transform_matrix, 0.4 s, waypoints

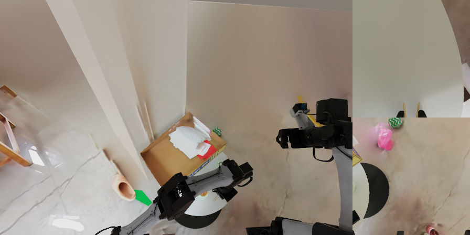R 276 -362 321, 51 -2 -86, -1 -100 2, 95. L 182 -124 13, -3 4 -100, -83 -56 0, 14. Camera -71 68 894, 64 -1 -77, -5 -100 -3
right matrix: 0.861 -0.007 0.508 0.276 0.006 -1.000 -0.024 -0.362 0.508 0.024 -0.861 0.321; gripper: 0.095
left matrix: 0.560 -0.828 -0.027 0.182 -0.827 -0.560 0.044 -0.124 -0.051 -0.002 -0.999 0.013; gripper: 0.014

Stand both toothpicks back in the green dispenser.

left matrix: 0.548 -0.836 -0.024 0.180 -0.835 -0.548 0.035 -0.123 -0.043 0.001 -0.999 0.009; gripper: 0.000
